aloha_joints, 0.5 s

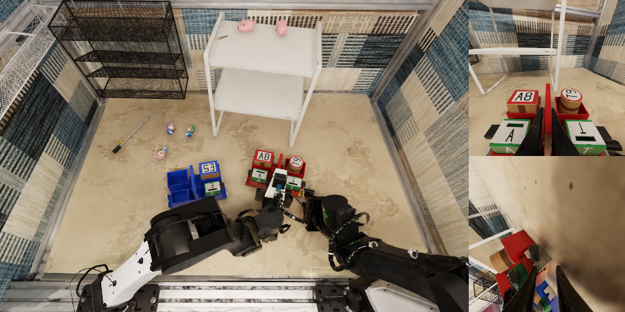R joints 22 73 5 29 6 110, 267 -219 28, 76 19 -62, -65 11 -75, 30. L joints -67 137 65 73 -53 1, 326 -124 96, 97 -25 -1, -25 -97 0, 8. Camera -2 0 744, 52 1 -86, 0 -100 -1
[-1.175, 2.387, 1.135, 1.273, -0.920, 0.022, 0.09, 0.382, 1.271, 0.092, 0.515, 0.105, 1.926, 0.32]

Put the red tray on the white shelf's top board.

[-1.174, 2.383, 1.127, 1.279, -0.947, 0.023, 0.00, 0.416, 0.895, 0.085, 0.203, 0.196, 1.945, 0.32]
